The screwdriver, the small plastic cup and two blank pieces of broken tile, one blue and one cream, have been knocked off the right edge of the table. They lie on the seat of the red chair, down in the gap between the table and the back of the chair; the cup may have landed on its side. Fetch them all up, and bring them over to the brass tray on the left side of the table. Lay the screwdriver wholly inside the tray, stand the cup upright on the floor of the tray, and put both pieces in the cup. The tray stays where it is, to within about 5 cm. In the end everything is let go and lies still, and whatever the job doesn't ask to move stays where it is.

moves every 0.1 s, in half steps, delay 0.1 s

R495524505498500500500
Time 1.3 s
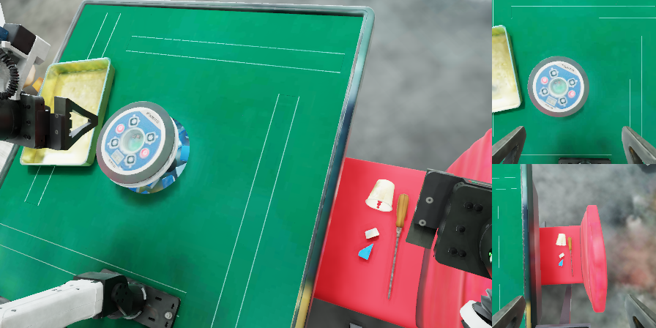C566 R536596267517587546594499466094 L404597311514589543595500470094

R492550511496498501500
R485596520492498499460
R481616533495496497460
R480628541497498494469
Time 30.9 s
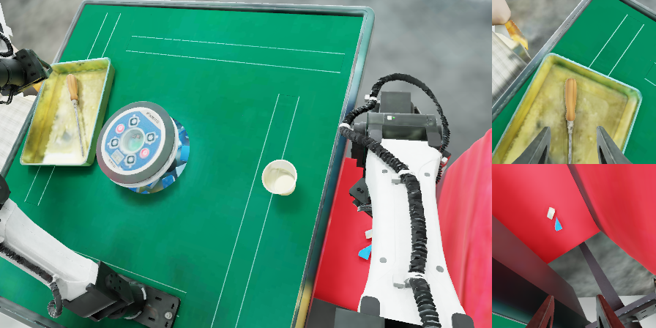C566 R520660271506598479562480425039 L335639369481581555595500532045

R495640563537528503500 L507496481495498497500
R495654563531518503500 L507496481495498497500
R492660558527512504500 L507498481493498497500
R493658560527510502500 L507496481495498497500
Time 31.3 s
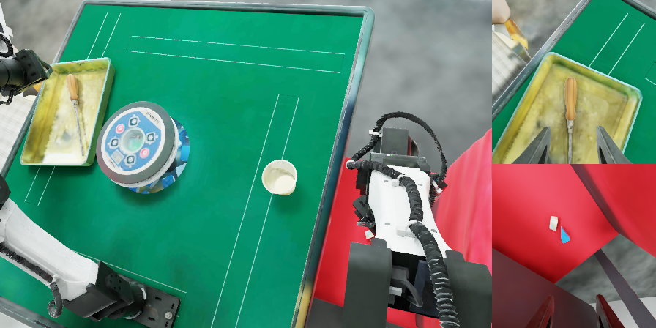C566 R519684271504599483552484416039 L335639368481581555595500532045

R495650561529510502500 L507496481495498497500
R493644560529508502500 L507496481
R494630555527508502500 L507496481
R498620553525506502500 L507496481
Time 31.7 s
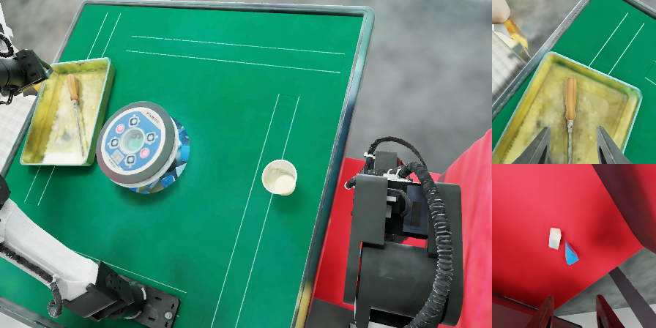C566 R519710271504599485551485415039 L335639368481581555595500532045

R500596553525506502500 L507496481
R501574559525506502500 L507496481
R501538563525506502500 L506496483
R501516559523506505500 L504494487
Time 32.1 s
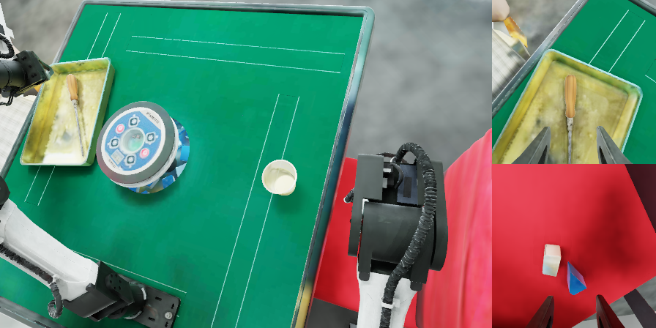C566 R518726271504599486551486415039 L336639367482582554595500533045

R499502551519506505500 L503496491
R498500543515506506500 L503500493
R497500537513506504500 L503502495
R497500535513506504500
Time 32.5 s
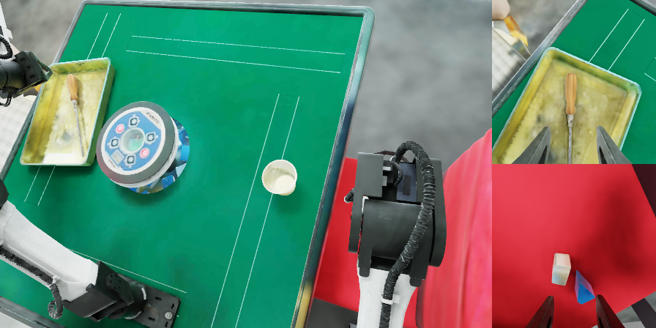C566 R519727274505599490551489414039 L336639366482582554595500533045

R497500531513506506500
R497500531511506506500
R496500529511506506500
R496500529511506506500
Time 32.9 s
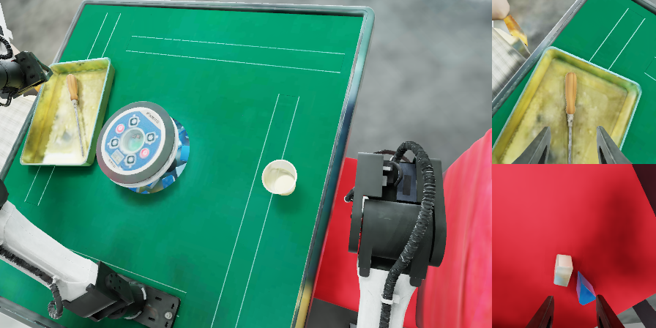C566 R519727274505599490551489414039 L336639366482583553595500533045

R496500529511506506500
R496500529511506504500
R496500529511506504500
R496500529511506506500
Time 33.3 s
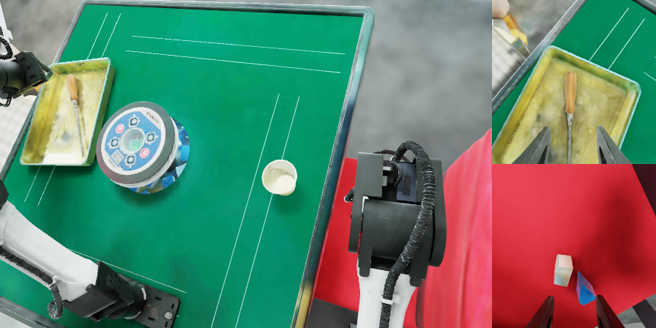C566 R519727274505599490551489414039 L336638366482583553594499533045

R496500529511506506500
R496500529511506506500
R496500529511506506500
R496500529511506506500
R496500529511506504500
R496500529511506504500
R496500529511506506500
R496500529511506506500
R496500529511506506500
R496500529511506506500
R496500529511506506500
R500518538511506504505
R503536546511508504505
R503550536509506503500
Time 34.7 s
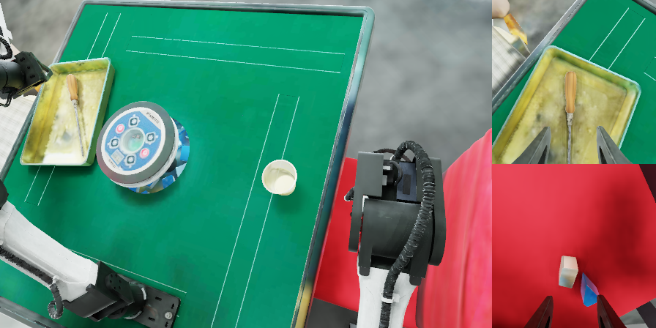C566 R519729277504600492550492414043 L336639366482583553594499533045

R503556518505504503500
R501542506
R501528510
R502514514506504501500
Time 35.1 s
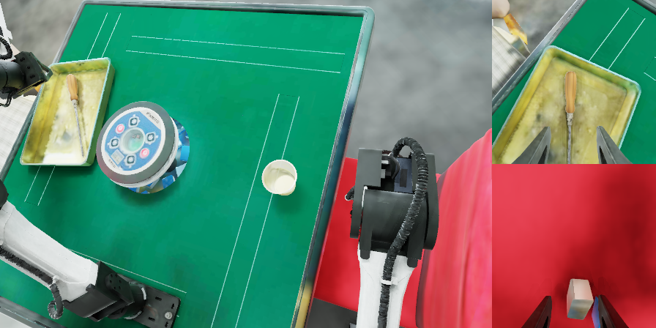C566 R519737278503600492550492414044 L336639366482583553594499533045

R505510518506504501500
R504508514506504501495
R503506510504504501495
R503502508504504501490
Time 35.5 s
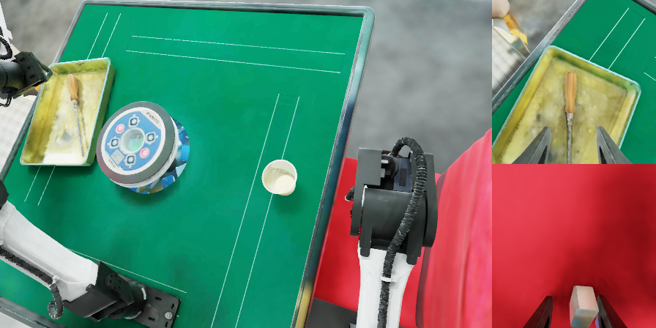C566 R519738279503600494550493413039 L336639366482583553594499533045

R503502508502504502490
R503502508502504500490
R501502506502504502490
R501502506502504502490
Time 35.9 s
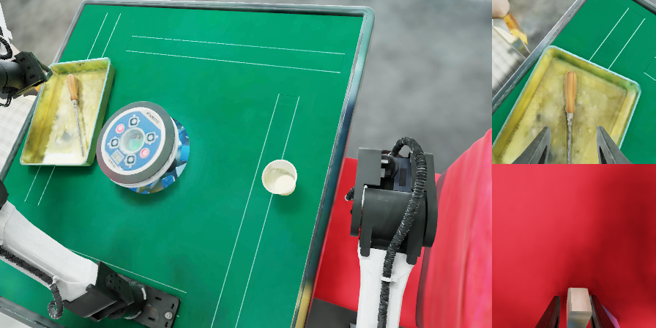C566 R519738279503600494550493413026 L336639366482583553594499533045

R501502504502504502490
R503502504502504502490
R503502504502504502495
R501502504502502502495
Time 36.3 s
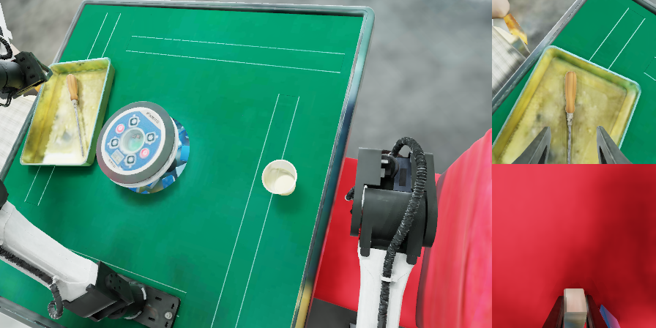C566 R519738279503600494549493413020 L336639366482583553594499533045

R501480504502504502495
R501456504502504502505
R499408506
R498360512
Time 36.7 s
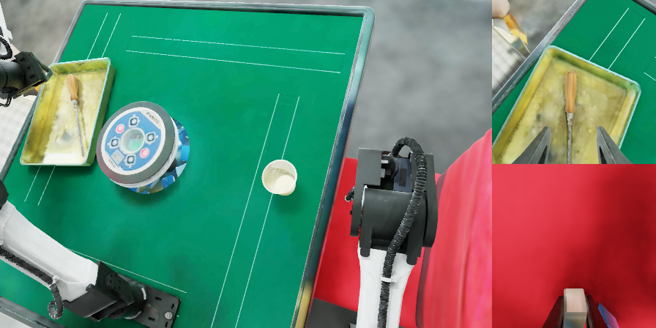C566 R519737278503600493549493413020 L336639366482583553594499533045

R501322522
R501312520
R499318496
R496326472488502504500
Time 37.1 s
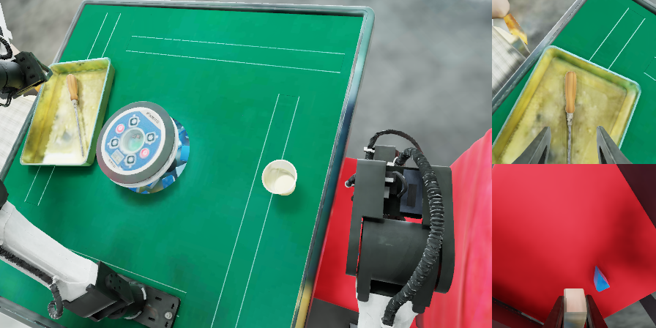C566 R520712285504600500549499413020 L336639366482583553594499533045

R494330460484502504500
R494328458484502504500
R497320468488502504500
R498314476492502503500
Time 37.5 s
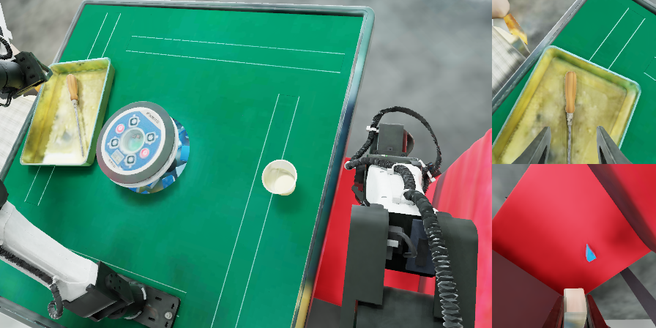C566 R520688283503600498549497413020 L336639366482583553594499533045

R492312477492502503500
R486316474490502503500
R452332477490502503500
R421348484491502505500
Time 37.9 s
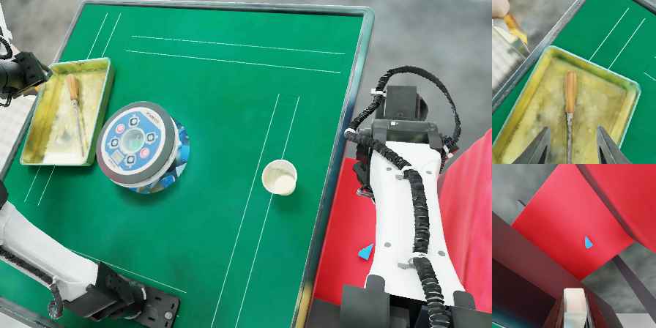C566 R520661286504600500548498412020 L336638366482583553594499533045

R377386492491502505500
R357414501493504505500
R349444506495508507500
R352466514495512505500
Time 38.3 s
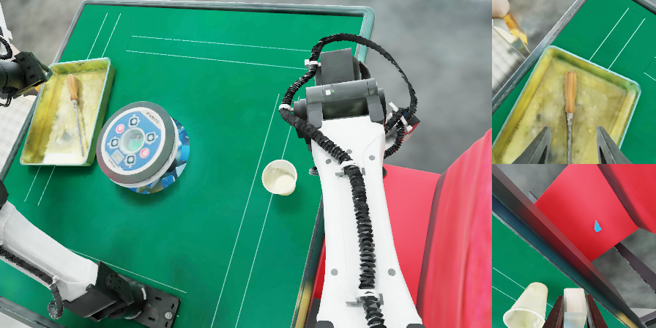C566 R501644291503600502552500415020 L336638366482583553594499533045

R365496518493514505500
R375512519494514503500
R420528508494514503500
R460538500496512503500
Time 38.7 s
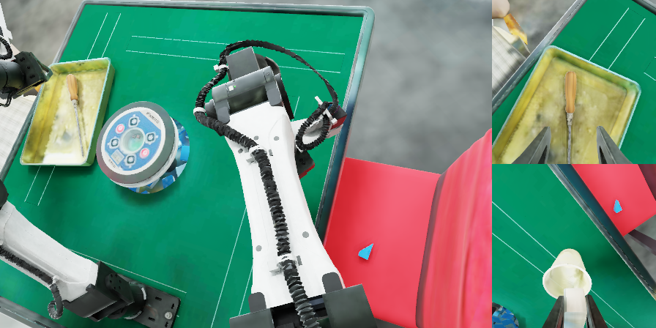C566 R478645295501600500552500415020 L336638366482583553594499533045

R488524500498512502500
R501514504502510502500
R499504504502506502500
R501502504
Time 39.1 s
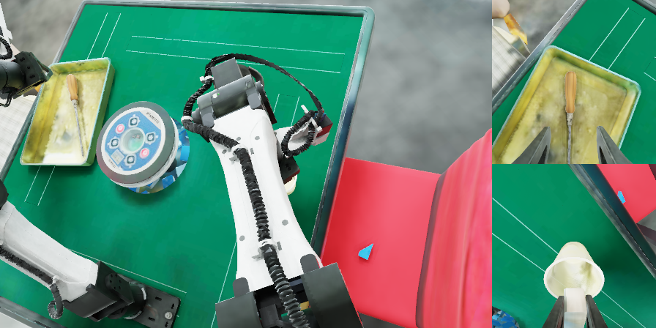C566 R474648295501600499550499413020 L336638366482583553594499533045

R500502502
hold
R502520502
R504536501
R506550501
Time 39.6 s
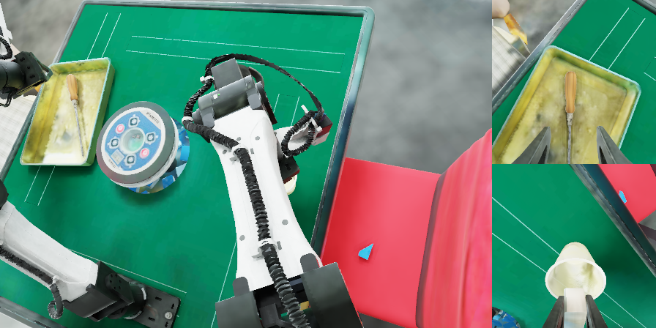C566 R474650295501600499549499413020 L336638366482583553594499533045

R507550505
R506538511
R504528514
R506518511
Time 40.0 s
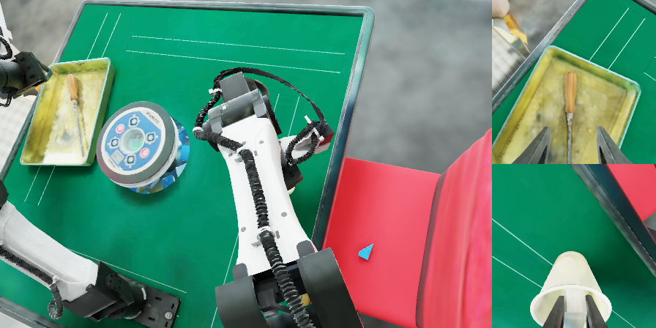C566 R474657294501600498549498413020 L336638366482583553594499533045

R505516507
R507512505502504502514
R507508503500504502507
R507506503
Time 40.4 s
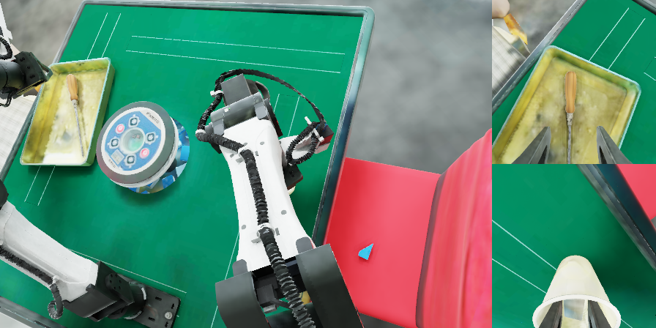C566 R474658295500600499549499413027 L336638366482583553594499533045

R509506503
R509506503
R508506501
R506506501
R506480501
R506456501
R519420491502496500500
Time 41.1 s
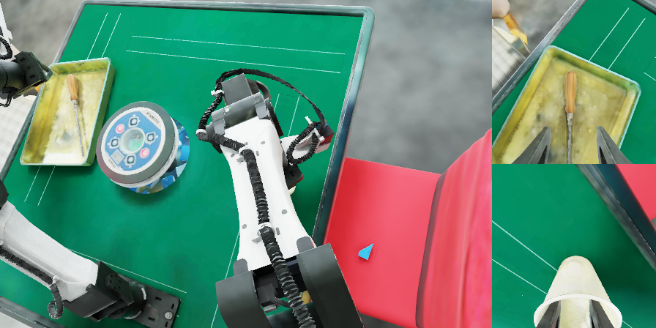C566 R474658296500600500549499413027 L336638366482583553594499533045

R535392479502490498500
R580410441507472491500
R620424413514454486500
R650448393519440481500
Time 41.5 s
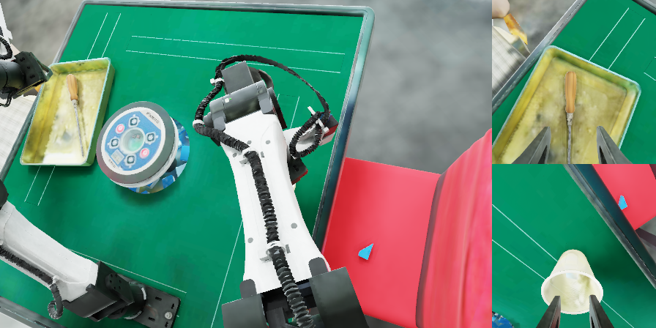C566 R479649293501600501554500416027 L336638366482583553594499533045

R654466404525432478500
R642494424529426477519
R636514433531424477519
R608558449529432477510
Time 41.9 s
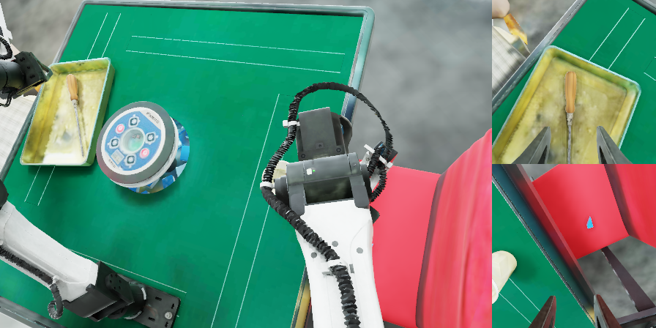C566 R502647272506600507574501433041 L336638366482583553594499533045

R582590467527442480500
R545620493524456484500
R524632515525470488500
R513634534527480490500
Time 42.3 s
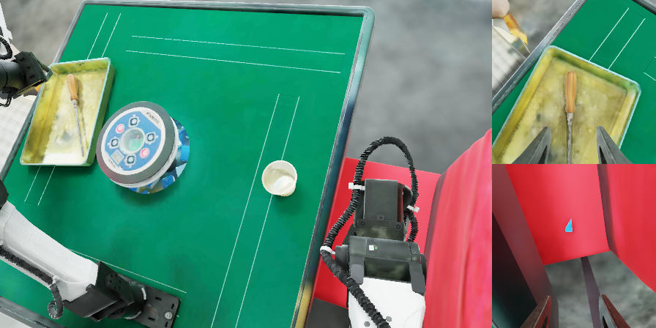C566 R513666258508599510587498451045 L336638366482583553594499533045

R510640541527488492500
R507640545529492494500
R506638552533494493500
R496632567535496493500
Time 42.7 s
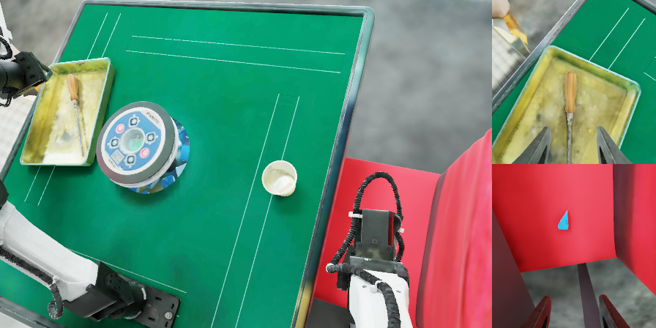C566 R512693252507600506590496456045 L336638366482583553594499533045

R490626582539496492500
R494610594541498492500
R505598598541502492500
R515572603539504492500
